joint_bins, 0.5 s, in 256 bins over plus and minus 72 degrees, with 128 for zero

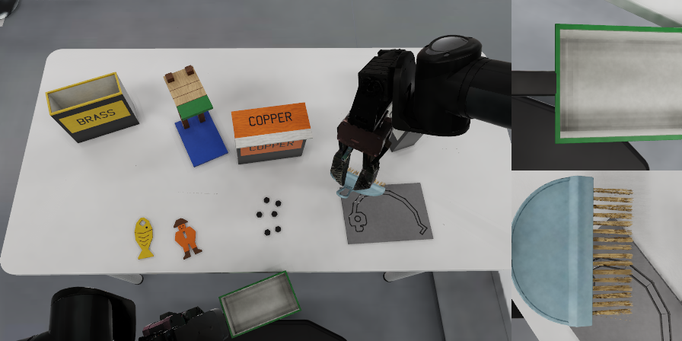R joints -105 -36 128 -85 157 19 -75, 396 -181 140, -37 1 -93, -53 -83 20, 21. L joints -4 59 -55 -153 45 77 21, 134 106 13, 18 -31 -93, -93 -36 -6, 18. Camera 145 8 848, 37 -1 -93, 0 -100 1

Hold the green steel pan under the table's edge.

139 157 121 156 135 181 129 18 115 109 104 161 110 114 121 8
